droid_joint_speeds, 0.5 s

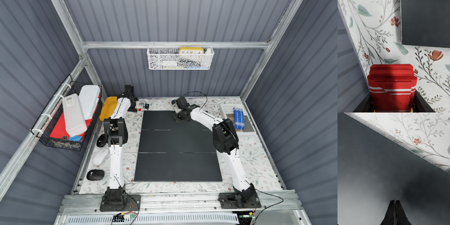R joints 30 138 115 -35 1 0, 512 -9 53, 45 25 -86, 49 -87 0, 0. L joints 0 146 134 -48 0 96, 610 302 59, 49 -1 -87, -87 9 -48, 51. Camera -113 67 887, 63 -2 -78, -2 -100 1

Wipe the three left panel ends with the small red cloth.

[0.00, 0.04, -0.08, 0.12, 0.00, 0.00, 1.00, -0.03, 0.02, -0.14, 0.15, -0.03, -0.03, 0.50]
